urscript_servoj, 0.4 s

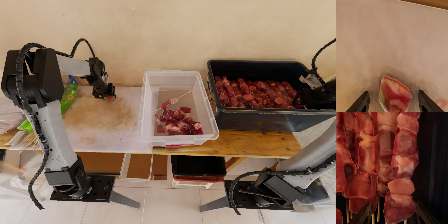R joints -42 111 89 -46 -10 -43, 354 -593 117, 39 -12 -91, 2 -99 14, 60. L joints 6 123 86 -36 -1 -4, 462 363 19, 29 5 -96, 18 -98 0, 64. Camera -75 -7 562, 62 3 -78, 4 -100 -1
servoj([-0.7412, 1.9311, 1.5489, -0.8058, -0.1795, -0.7586]) # right
rq_move(92) # right
servoj([0.1024, 2.1457, 1.4932, -0.6241, -0.0254, -0.0725]) # left
rq_move(80) # left

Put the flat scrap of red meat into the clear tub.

servoj([-0.7358, 1.9251, 1.5162, -0.7681, -0.1546, -0.7630]) # right
rq_move(89) # right
rq_move(81) # left
